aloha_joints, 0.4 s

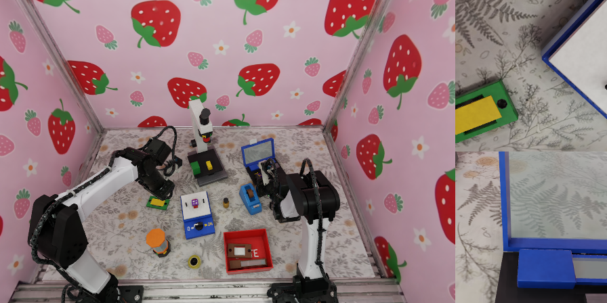R joints 8 119 34 64 -15 -6, 440 -204 25, 86 37 -34, 40 -92 0, 23. L joints -25 97 79 -63 2 10, 307 155 123, 14 -10 -98, -58 -81 0, 42. Camera -141 -67 884, 64 -1 -77, -2 -100 -1
[-0.443, 1.692, 1.379, -1.092, 0.028, 0.173, 0.44, 0.136, 2.077, 0.597, 1.119, -0.263, -0.101, 0.25]

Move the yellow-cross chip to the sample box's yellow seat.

[-0.443, 1.692, 1.380, -1.092, 0.028, 0.173, 0.44, 0.149, 2.090, 0.613, 1.114, -0.235, -0.083, 0.19]
